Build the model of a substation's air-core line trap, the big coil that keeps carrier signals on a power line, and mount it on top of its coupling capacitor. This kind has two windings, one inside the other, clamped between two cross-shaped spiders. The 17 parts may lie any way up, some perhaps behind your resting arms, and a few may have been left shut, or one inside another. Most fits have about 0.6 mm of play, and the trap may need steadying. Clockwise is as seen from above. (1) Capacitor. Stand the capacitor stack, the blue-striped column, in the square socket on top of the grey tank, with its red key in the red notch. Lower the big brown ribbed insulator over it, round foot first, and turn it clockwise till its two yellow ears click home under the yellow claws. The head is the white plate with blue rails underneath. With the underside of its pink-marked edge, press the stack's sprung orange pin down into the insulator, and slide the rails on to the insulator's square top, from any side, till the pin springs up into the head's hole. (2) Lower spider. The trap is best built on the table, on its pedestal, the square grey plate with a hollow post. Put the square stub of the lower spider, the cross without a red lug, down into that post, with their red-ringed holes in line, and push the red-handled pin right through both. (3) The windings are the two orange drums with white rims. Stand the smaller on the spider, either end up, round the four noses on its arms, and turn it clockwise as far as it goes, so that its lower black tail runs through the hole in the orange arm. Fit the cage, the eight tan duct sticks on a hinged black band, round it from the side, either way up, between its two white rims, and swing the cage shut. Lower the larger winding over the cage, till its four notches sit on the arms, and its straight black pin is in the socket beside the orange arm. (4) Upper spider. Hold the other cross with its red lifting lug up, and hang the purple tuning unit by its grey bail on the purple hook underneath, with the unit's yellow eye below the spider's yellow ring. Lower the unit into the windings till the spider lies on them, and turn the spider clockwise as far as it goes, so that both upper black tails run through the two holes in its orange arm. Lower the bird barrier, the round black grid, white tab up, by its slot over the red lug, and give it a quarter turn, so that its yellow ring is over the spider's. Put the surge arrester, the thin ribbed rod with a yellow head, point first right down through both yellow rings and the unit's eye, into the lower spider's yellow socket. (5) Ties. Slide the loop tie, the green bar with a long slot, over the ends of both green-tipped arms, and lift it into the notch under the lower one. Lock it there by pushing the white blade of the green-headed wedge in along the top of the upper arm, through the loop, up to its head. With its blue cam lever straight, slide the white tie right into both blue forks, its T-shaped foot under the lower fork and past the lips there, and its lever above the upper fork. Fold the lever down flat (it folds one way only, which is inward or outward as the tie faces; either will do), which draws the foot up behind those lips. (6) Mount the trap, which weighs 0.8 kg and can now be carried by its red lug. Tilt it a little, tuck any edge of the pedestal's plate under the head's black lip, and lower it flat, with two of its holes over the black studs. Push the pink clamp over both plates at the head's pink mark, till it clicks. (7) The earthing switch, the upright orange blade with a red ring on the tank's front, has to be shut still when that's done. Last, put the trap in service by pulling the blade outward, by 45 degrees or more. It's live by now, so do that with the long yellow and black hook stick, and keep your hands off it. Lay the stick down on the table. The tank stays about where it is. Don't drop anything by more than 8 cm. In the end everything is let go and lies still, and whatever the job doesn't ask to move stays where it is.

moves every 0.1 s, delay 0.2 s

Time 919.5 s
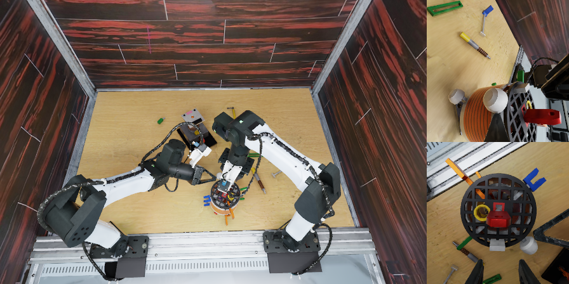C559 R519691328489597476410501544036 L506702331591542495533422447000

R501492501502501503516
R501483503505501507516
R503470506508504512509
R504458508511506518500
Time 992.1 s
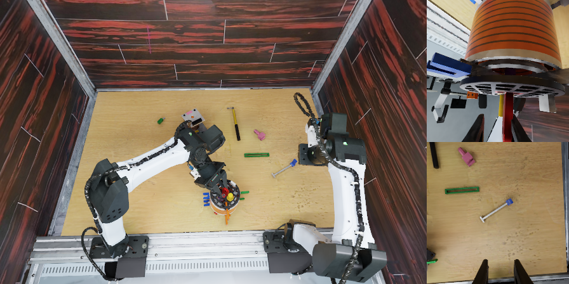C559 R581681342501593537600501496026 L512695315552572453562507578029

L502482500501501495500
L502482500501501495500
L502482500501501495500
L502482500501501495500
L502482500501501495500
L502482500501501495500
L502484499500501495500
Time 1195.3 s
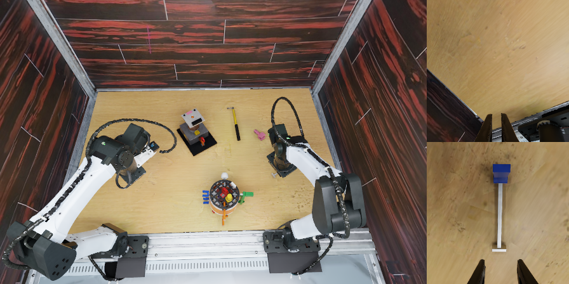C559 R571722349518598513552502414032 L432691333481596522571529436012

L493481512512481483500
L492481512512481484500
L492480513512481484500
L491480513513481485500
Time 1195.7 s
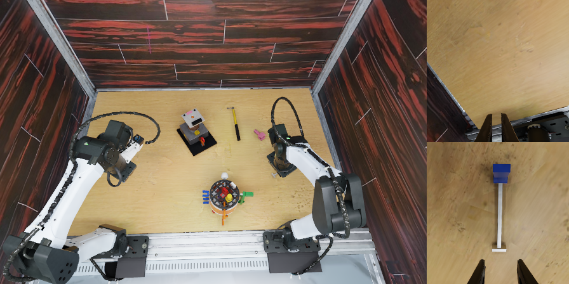C559 R571722349518598513552502414032 L426689333486596523585523453012

L490481514513481485500
L489481513513481486500
L488482513513481486500
L495483513512487489500
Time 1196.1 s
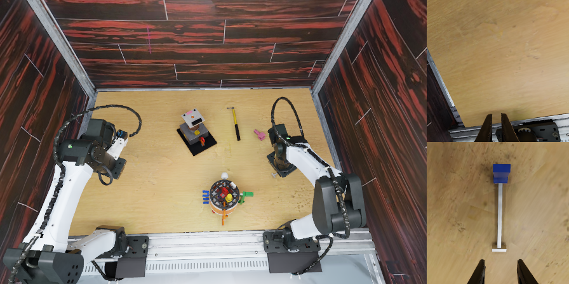C559 R571722349518598513552502414032 L419687333490596525595516474012

L496483513512488490500
L496483513512489491500
L493482513513488491500
L497482514512492493500
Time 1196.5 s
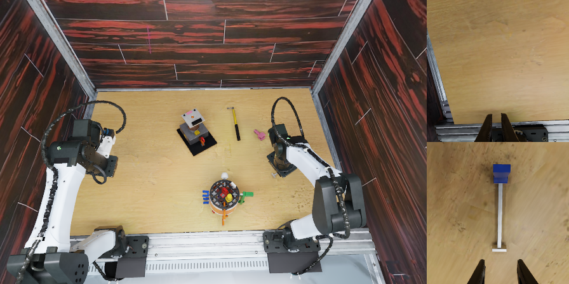C559 R571722349518598513552502414032 L415686333493596526599510490012

L499483514512493494500
L499483514512494494500
L496484513512492494500
L497484513512493495500
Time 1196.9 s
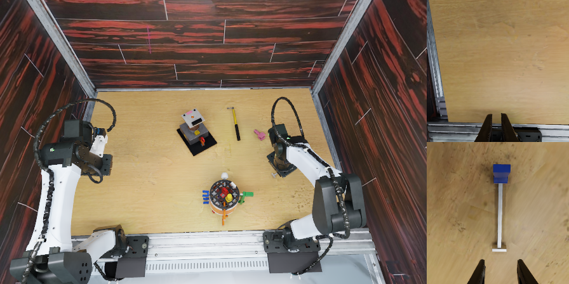C559 R571722349518598513552502414032 L412685333494596527600507500012

L498484513512494495500
L498484513511495495500
L499485513511496496500
L501485513511498497500
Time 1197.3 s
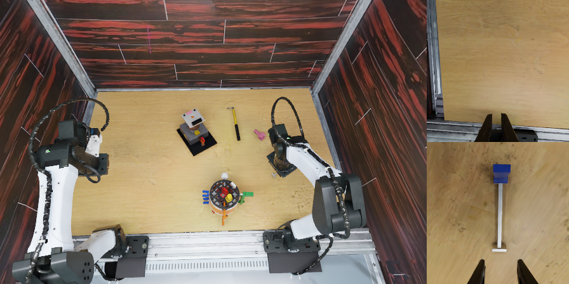C559 R571722349518598513552502414032 L410685333494596529600504508012

L503485513510499497500
L503485513510499498500
L503485513510499498500
L502485513510500498500
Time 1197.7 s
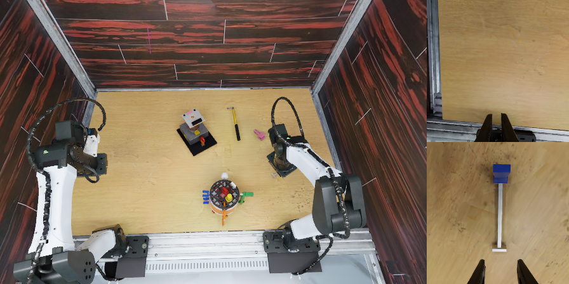C559 R571722349518598513552502414032 L409685333494596529599503510012

L502485513510500498500
L502485513510500498500
L502485513510500498500
L503485513510500498500
L503485513510500498500
L502487512509500499500
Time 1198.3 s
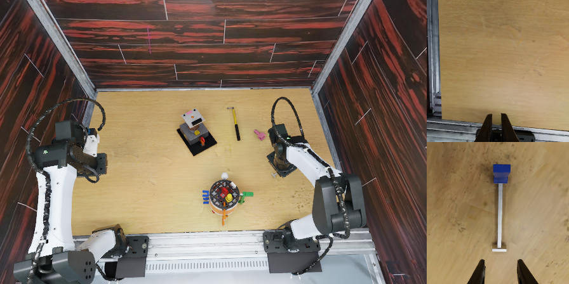C559 R571722349518598513552502414032 L409685333495595529599502511012

L502489510508500499500
L502490509507500499500
L502490509507500499500
L502490509507500499500
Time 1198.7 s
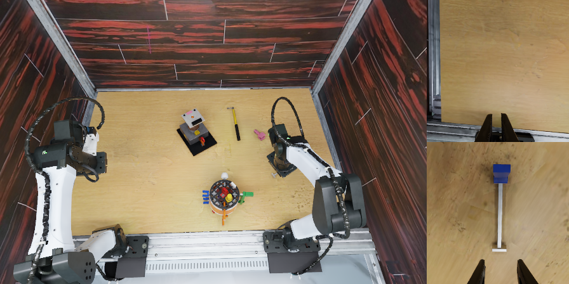C559 R571722349518598513552502414032 L409684334495595532599502511012

L502490509507500499500
L502490509507500499500
L502490509507500499500
L502491508506500499500
L501494506504500499500
L501497503
hold
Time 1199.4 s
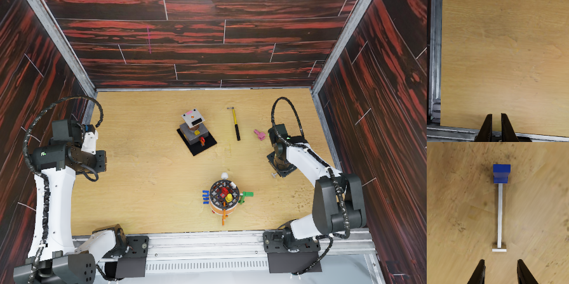C559 R571722349518598513552502414032 L410682336495593536599501511012

hold
hold
R502511499501498499500
R503519499501496498500
R503519500501495497500
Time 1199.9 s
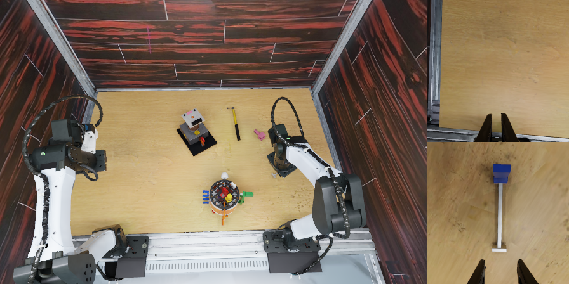C559 R571723349518598513552502414032 L410681336496593537599500511012

R504516505503495497500
R504515509504496497500
R505517507502497497500
R505513507501498497500
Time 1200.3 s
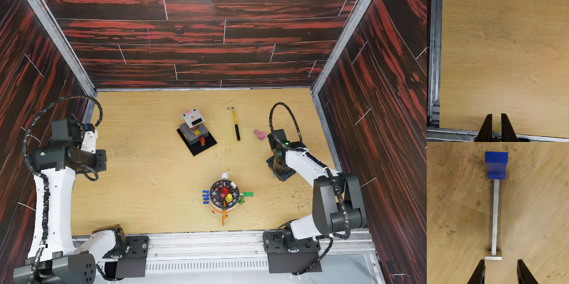C559 R572728347518597514555502416032 L410681336496593537599500511012

R504512507501498498500
R504511506
R504512505
R504513504
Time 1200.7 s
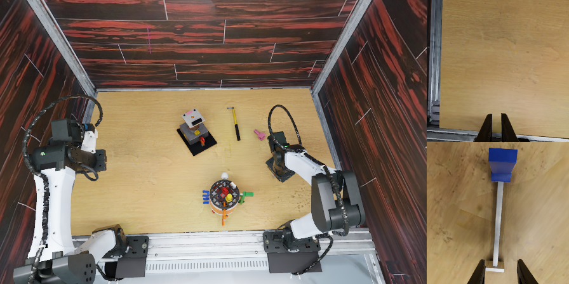C559 R572731348518597516556503417032 L410681336496593537599500511012

R504512504
R504512504
R503509504
R502507503
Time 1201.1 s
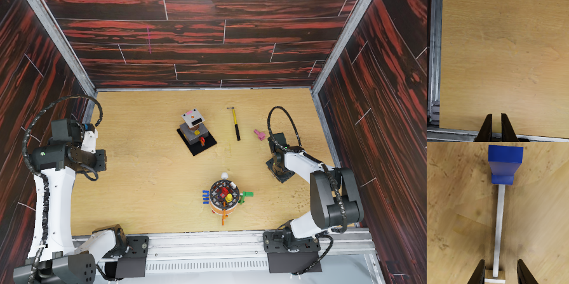C559 R573734349518597516556503417032 L410681336496593537599500511012

R502505502499499498468
R502505501499499498468
R502505500499499498488
R502505500
